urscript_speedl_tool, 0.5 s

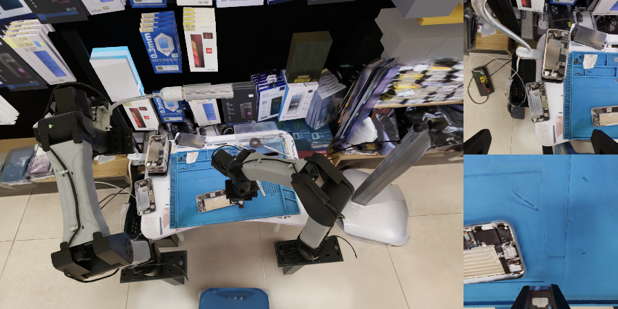R 13 879 346, -1 100 1, 100 1 7, 20. L -339 617 400, -2 90 44, 99 -3 11, 92. Camera 920, -2 86 51, 100 2 0

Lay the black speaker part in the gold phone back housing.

speedl(in_tool([0.020, -0.021, 0.004, -0.01, 0.00, -0.69]), a=5) # right
rq_move(220) # right
speedl(in_tool([0.000, 0.000, 0.000, 0.00, 0.00, 0.00]), a=5) # left
rq_move(0) # left
